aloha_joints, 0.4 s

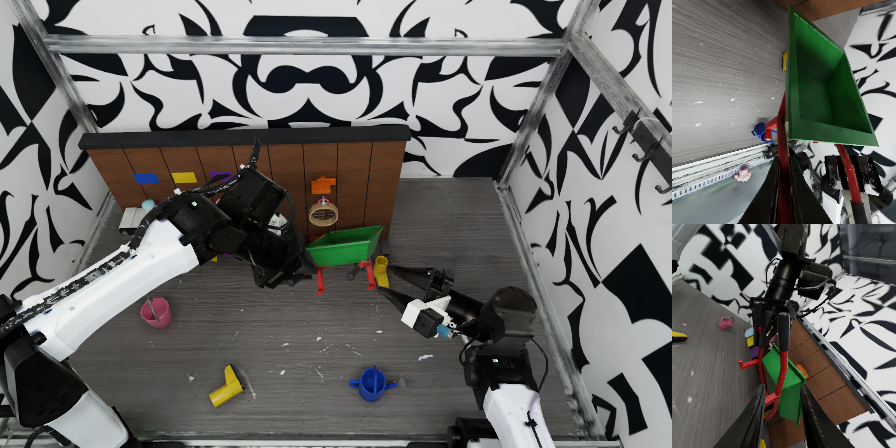R joints -2 41 21 28 -66 -42, 220 -158 296, 44 90 6, 56 -33 76, 38. L joints -44 95 95 -56 21 -69, 263 -22 255, 13 -60 -79, 29 -74 61, 12. Camera -127 -58 870, 63 -2 -78, 0 -100 2
[-0.763, 1.651, 1.653, -0.981, 0.360, -1.196, 0.12, -0.033, 0.716, 0.368, 0.491, -1.146, -0.737, 0.39]

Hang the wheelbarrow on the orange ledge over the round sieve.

[-0.764, 1.652, 1.646, -0.976, 0.362, -1.201, 0.00, 0.142, 0.856, 0.399, 0.589, -0.984, -0.770, 0.40]
